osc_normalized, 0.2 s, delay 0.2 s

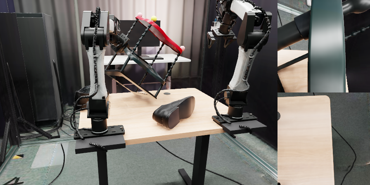R 277 -360 325, 51 -3 -86, -3 -100 1, 94. L 433 120 297, 62 -61 -49, -9 -68 73, 15. Camera -755 315 424, 93 -21 -31, -22 -98 0

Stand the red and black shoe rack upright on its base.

[0.000, 0.000, 0.000, 0.000, 0.000, 0.000, -1.00, 0.014, 0.030, -0.014, -0.193, -0.063, -0.095, 1.00]
